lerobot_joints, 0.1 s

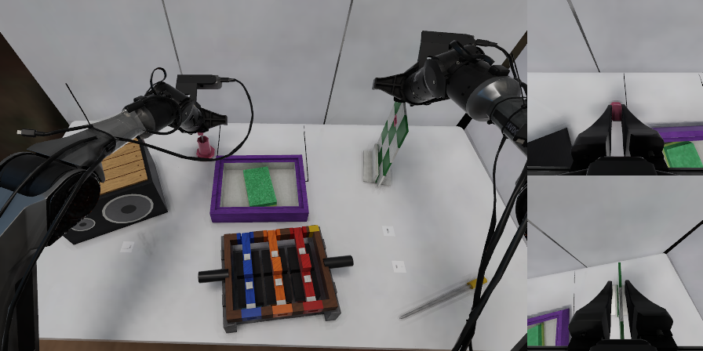R joints 4 109 -95 -19 36 26, 540 -315 230, 69 -14 -71, -19 -98 1, 21. L joints -19 129 -105 21 36 -31, 567 158 110, 61 -1 -80, -2 -100 0, 13. Camera 3 -16 637, 61 1 -79, 1 -100 0
{"right_j1.pos": 4.0, "right_j2.pos": 108.9, "right_j3.pos": -94.7, "right_j4.pos": -19.3, "right_j5.pos": 35.6, "right_j6.pos": 26.3, "right_grip.pos": 21, "left_j1.pos": -18.6, "left_j2.pos": 128.6, "left_j3.pos": -105.3, "left_j4.pos": 21.3, "left_j5.pos": 35.5, "left_j6.pos": -31.2, "left_grip.pos": 13}

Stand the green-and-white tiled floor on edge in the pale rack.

{"right_j1.pos": 4.0, "right_j2.pos": 108.9, "right_j3.pos": -94.7, "right_j4.pos": -19.3, "right_j5.pos": 35.6, "right_j6.pos": 26.3, "right_grip.pos": 22, "left_j1.pos": -18.6, "left_j2.pos": 129.4, "left_j3.pos": -105.5, "left_j4.pos": 22.1, "left_j5.pos": 35.3, "left_j6.pos": -31.8, "left_grip.pos": 0}
